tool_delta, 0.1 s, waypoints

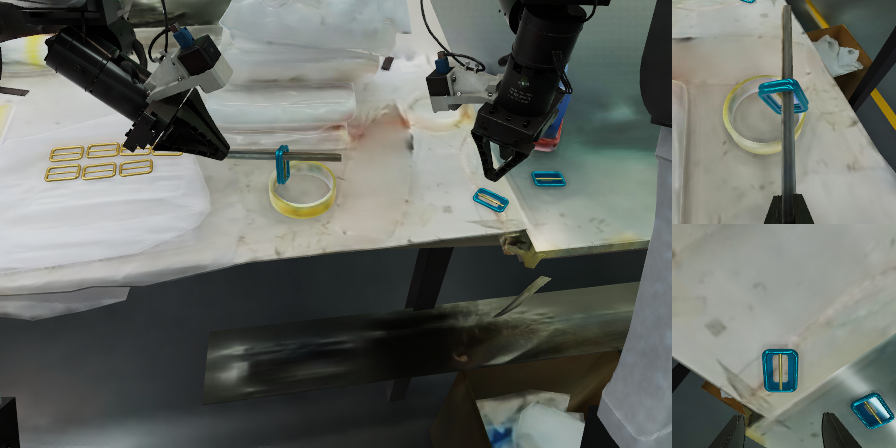R 216 420 471, 0 100 -2, 59 2 81, 45. L -128 403 464, 78 60 -15, -18 -2 -98, 7. Camera 484, 2 75 66, 100 -3 0

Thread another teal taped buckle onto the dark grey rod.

R497496515499500500501 L500500500501500501493
